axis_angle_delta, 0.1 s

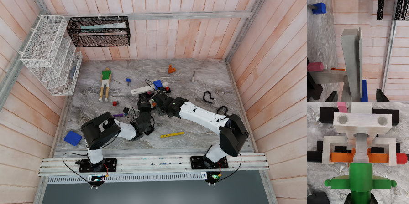R 286 -63 131, 51 12 -85, 26 -97 2, 20. L 336 49 154, 100 7 -2, 2 0 100, 46. Camera -148 -5 966, 49 0 -87, -2 -100 -1

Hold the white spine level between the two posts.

right position: 0.3 0.2 0.0; rotation: 0.18 -0.92 -0.35 0.6; gripper: 0.0
left rotation: 0.14 0.39 -0.91 0.1; gripper: 4.6
